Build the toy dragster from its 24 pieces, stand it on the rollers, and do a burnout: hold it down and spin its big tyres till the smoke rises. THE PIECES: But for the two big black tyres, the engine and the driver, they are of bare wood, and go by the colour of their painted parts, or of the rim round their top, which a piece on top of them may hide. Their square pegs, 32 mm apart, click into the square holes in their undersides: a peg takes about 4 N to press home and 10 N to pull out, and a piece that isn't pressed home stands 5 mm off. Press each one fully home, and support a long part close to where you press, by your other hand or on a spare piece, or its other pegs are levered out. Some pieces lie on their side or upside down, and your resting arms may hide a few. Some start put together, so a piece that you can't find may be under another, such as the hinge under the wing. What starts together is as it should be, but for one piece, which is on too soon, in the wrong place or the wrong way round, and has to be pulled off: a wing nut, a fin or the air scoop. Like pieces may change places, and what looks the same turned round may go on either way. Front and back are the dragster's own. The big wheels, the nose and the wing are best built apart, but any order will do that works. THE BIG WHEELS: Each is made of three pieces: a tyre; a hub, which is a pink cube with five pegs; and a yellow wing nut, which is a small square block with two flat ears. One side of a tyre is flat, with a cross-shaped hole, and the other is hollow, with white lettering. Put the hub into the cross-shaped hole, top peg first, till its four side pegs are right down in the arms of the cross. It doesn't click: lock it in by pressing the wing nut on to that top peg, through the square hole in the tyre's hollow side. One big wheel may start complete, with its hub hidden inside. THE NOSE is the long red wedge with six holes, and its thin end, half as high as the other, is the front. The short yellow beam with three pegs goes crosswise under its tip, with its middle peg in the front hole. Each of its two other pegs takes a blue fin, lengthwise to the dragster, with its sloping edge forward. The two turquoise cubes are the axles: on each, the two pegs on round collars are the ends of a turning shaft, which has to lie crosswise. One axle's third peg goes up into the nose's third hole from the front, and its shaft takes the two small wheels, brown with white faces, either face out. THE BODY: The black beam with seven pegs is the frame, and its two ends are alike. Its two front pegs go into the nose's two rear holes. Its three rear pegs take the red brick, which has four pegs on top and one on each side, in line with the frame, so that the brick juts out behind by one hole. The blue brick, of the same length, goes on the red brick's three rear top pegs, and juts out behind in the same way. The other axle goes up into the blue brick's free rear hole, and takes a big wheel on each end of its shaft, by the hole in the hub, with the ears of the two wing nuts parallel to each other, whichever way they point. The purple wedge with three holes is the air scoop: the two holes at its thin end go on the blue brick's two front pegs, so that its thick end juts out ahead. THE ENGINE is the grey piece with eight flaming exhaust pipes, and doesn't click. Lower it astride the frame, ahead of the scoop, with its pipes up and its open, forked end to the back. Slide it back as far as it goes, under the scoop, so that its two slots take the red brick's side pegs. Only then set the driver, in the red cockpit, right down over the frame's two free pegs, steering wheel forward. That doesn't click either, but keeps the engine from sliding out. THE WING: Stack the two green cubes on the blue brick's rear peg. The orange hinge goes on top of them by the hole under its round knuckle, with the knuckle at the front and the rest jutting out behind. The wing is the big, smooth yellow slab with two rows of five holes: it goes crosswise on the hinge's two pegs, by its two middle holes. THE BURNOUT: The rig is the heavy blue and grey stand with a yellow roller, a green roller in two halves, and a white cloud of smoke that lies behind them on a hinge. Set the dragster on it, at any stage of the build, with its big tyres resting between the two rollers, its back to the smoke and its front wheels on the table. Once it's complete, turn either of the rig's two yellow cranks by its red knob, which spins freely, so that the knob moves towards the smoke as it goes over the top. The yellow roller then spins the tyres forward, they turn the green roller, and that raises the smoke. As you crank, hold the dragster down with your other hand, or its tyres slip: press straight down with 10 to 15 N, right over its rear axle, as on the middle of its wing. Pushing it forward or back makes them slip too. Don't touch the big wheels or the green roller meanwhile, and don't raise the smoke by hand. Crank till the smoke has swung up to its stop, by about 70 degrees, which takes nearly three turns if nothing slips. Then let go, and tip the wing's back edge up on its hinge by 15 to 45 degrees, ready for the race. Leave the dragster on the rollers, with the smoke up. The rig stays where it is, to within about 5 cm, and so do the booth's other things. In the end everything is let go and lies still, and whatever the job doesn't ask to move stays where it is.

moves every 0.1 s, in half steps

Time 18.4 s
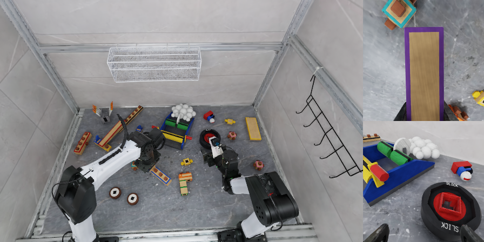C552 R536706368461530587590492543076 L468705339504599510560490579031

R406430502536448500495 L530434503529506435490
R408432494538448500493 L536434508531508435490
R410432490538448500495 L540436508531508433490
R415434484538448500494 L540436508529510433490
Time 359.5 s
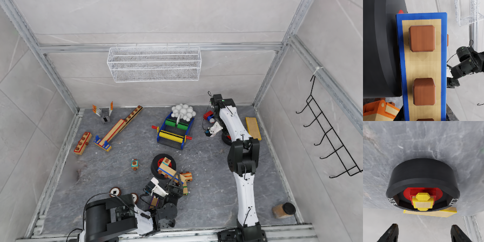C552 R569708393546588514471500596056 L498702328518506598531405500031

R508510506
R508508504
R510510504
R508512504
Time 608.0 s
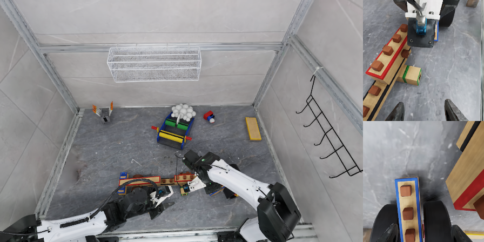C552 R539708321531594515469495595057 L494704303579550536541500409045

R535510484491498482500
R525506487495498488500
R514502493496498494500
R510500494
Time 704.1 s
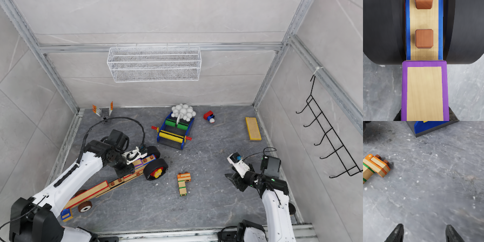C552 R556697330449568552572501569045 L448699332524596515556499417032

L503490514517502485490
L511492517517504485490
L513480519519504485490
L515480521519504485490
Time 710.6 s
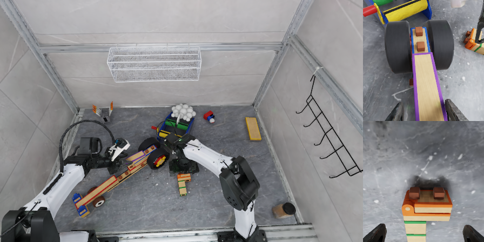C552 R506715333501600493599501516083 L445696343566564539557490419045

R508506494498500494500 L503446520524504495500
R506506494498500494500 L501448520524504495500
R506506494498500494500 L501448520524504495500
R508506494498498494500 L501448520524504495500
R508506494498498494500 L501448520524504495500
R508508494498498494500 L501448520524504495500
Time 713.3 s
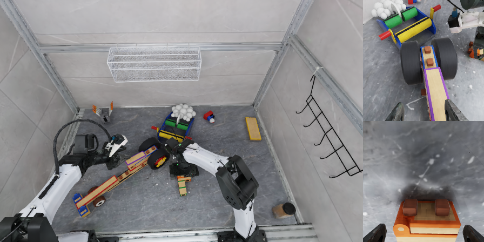C552 R506722332501600493599500516083 L445687347568557546556501417045

R504526494 L502514494494500500500
R504524494 L502514494494500500500
R504524494 L502514494494500500500
R504518494 L502514494494500500500
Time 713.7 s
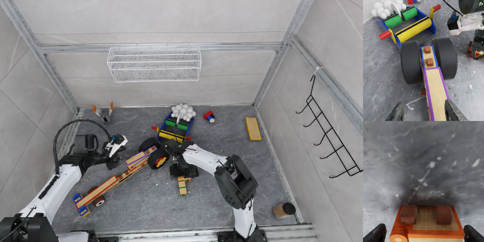C552 R506725332501600493599501516083 L445687347568557546556501417045

R504514494 L502514494494500500500
R504512494 L502514494494500500500
R504510492 L502512494494500500500
R506510492 L500512494
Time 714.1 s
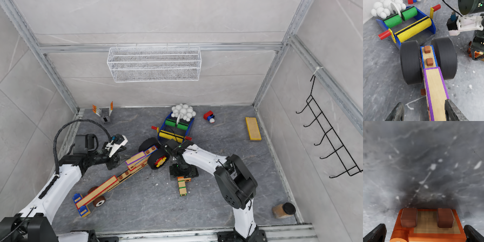C552 R506725332500600493599501516083 L445687347568558546556501417045

R506510492496500494500 L500512496
R506510492496500494500 L500512496
R506510492496500494500 L500510496
R506508494 L500510496
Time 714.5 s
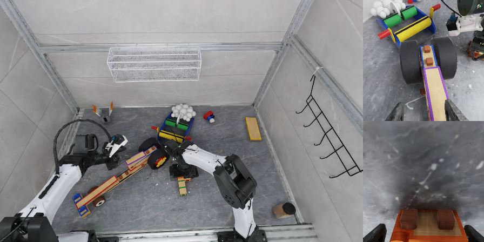C552 R506726332501600492599501516083 L445688347568558546556500417045

R506506494 L500510496
R506504494 L500510496
R504502494 L500510496
R504502494 L500510496
R504502494 L500510496
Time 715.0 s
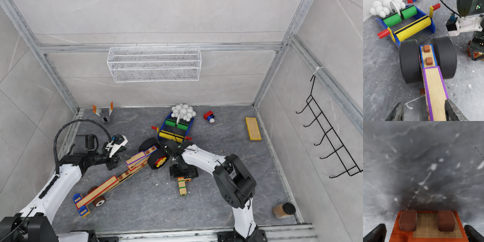C552 R506726332501600492599500516083 L445688346568558545556500417045

R504502494 L500508498
R504502494 L500504498
R504502494
R504502496
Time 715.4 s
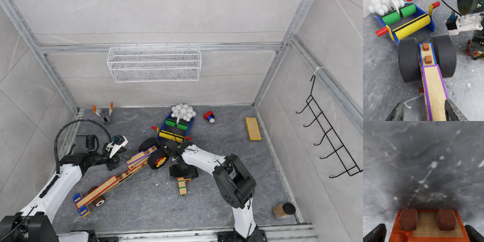C552 R506726331502600491599500516083 L445689346568559545556499417045

R504502498
hold
hold
hold
R502500502502500500460
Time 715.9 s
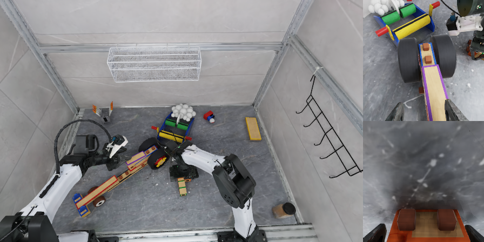C552 R507726331502600491599499516074 L445689346568559545556499417045

R502500502502500500460
R502500502502500500460
R502500502502500500460
R502500502502500500460
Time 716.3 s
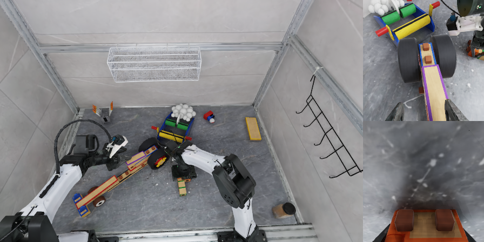C552 R507726331502600491599499516063 L445689346568559545556499417045

R502500502502500500460
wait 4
R504458498
R508418492500500498490
R508392498504498498490
R500372510512496503490
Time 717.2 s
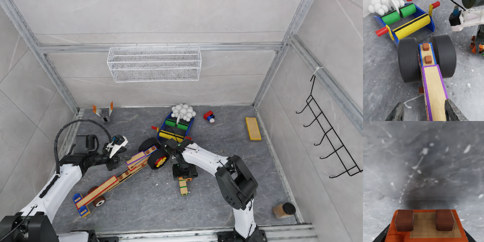C552 R508720331504600491599498516063 L445689346568559545556499417045

R489386522522492509490
R485408525526490509490
R481426531530488509490
R472430539533486514490
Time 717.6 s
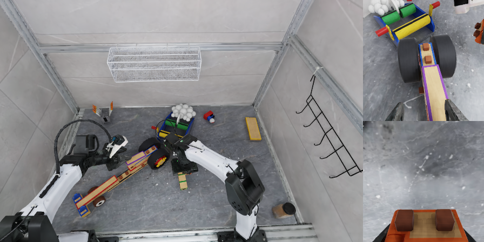C552 R507709334502600501598498519063 L445689346568559545556499417045

R464412546543482520490
R456394552551478524490
R454390550553478524490
R456398548553480524490
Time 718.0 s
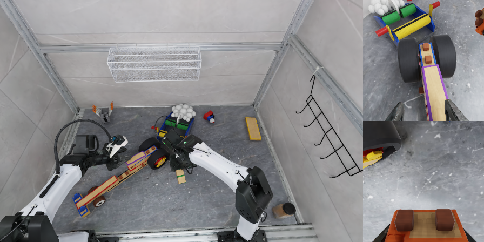C552 R503699338493598520596501527063 L445689346568559545556499417045

R454404550553482524490
R454406552553484526490
R450406554555484526490
R447406556557484529490
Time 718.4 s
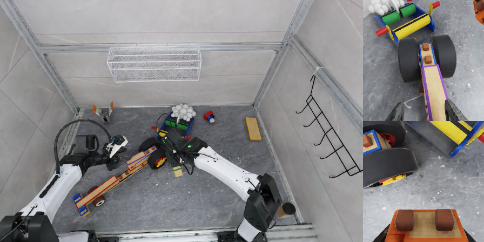C552 R498691343483590539594503534063 L445689346568559545556499417045

R445404558559484531490
R445400558561484531490
R443396560563486533490
R439390559564486535490
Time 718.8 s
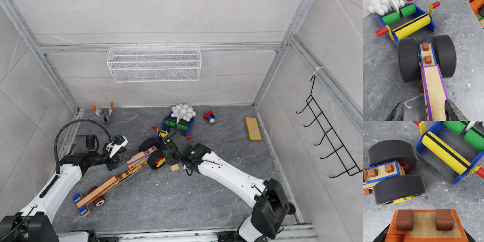C552 R493685348472579555591504542063 L445689346568559545556499417045

R439388559564484537490
R439386559566484537490
R439392561566484539490
R439394563566484539490
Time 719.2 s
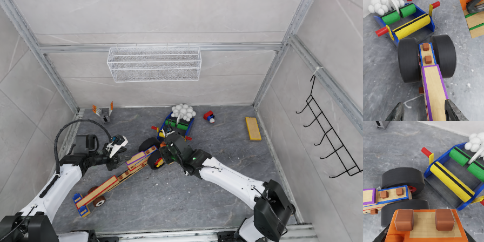C552 R487683354460563567587502549063 L445689346568559545556499417045

R435396561564482541490
R429394559564478543490
R430402553562478543490
R436416547558480541490
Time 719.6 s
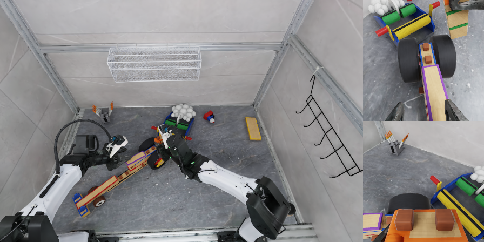C552 R480680360448543574582501557063 L445689346568559545556499417045

R442420537550482538490
R447416532546484538490
R455414526542486538490
R463420522539488534490
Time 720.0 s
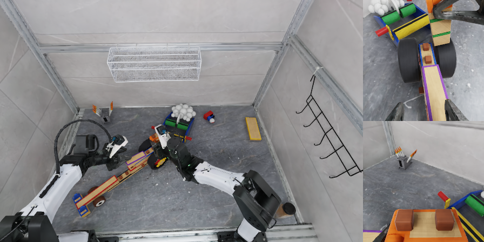C552 R474680363440529575578502562063 L445689346568559545556499417045

R473434517531492527490
R479440513527494523490
R485446511525494521490
R486450509521494519490
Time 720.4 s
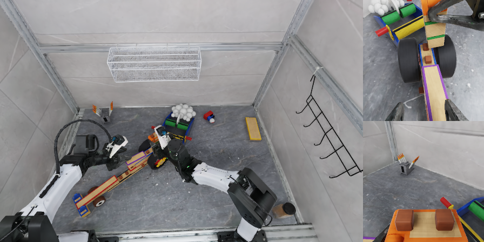C552 R473680364438523575578502563063 L445689346568559545556499417045

R488454509519496517490
R488454509519496517490
R490458510517496515490
R490458510517496515490
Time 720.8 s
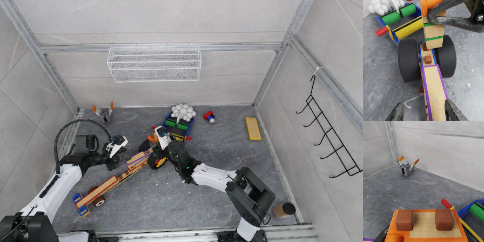C552 R473681364438520576577502563063 L445689346568559545556499417045

R490458510515496513490
R490458510515496513490
R490458510514496511490
R492458510514496511490
